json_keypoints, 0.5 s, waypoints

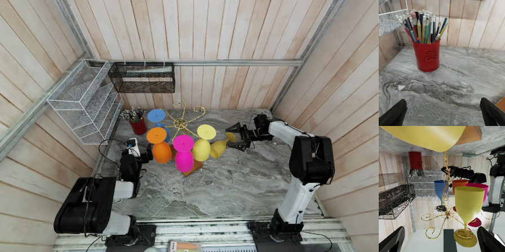R 377 -146 183, 2 99 -16, -100 2 2, 92. L 373 313 117, 97 5 -23, 7 -100 6, 93. Camera -51 62 801, 63 -1 -77, -2 -100 0
{"right": {"points": [375.1, -264.8, 202.9, 433.3, -147.6, 182.0, 320.9, -145.2, 184.8]}, "left": {"points": [256.5, 306.4, 145.0, 376.9, 256.5, 120.3, 369.1, 369.1, 113.8]}}

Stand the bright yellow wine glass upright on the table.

{"right": {"points": [352.9, -211.8, 217.2, 394.1, -87.6, 195.4, 282.0, -102.2, 193.6]}, "left": {"points": [256.5, 306.4, 145.1, 377.0, 256.6, 120.5, 369.2, 369.1, 114.0]}}
